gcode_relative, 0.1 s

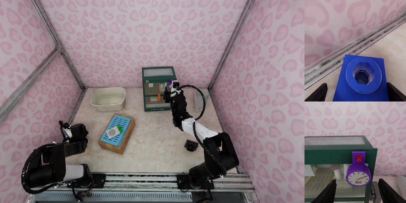R 458 -181 290, 100 8 0, 8 -100 0, 68. L 260 465 47, 49 70 -52, 81 -59 -3, 92. Camera -145 -62 880, 64 0 -77, 1 -100 0

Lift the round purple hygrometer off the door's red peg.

T1 G91 G1 X4.2 Y0.9 Z0.4 A0.0 B-0.3 C0.0 S67.6
T2 G91 G1 X1.9 Y3.4 Z-4.4 A-0.2 B0.2 C-0.4 S92.4
